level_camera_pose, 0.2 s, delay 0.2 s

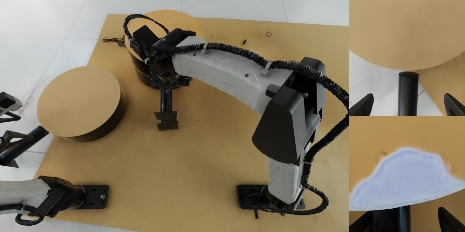R -19 454 352, 4 88 47, 100 -4 -1, 80. L -492 457 169, 32 90 30, 70 -1 -71, 93. Camera 572, -1 91 41, 100 1 0
R495613338504588547600496499080 L377614292532590530570499429093

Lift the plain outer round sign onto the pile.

R507594328505588547600495499080 L377614292532590530570499429094
